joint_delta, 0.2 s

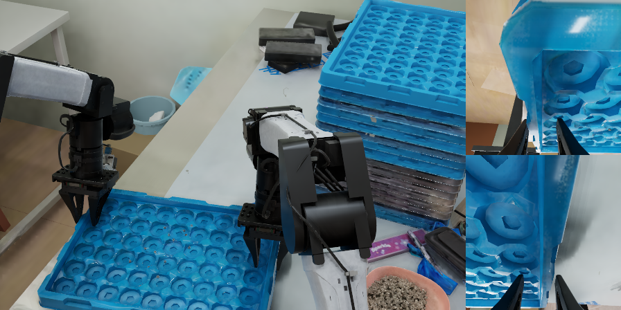R joints 30 138 115 -82 -5 20, 339 -95 32, -27 -5 -96, 16 -99 1, 34. L joints -8 125 91 -75 5 -17, 322 251 30, -34 -4 -94, 16 -99 -2, 30. Camera -246 -252 727, 74 28 -61, 35 -94 0

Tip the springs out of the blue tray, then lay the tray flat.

R495499491505499487499 L505501495502500506499
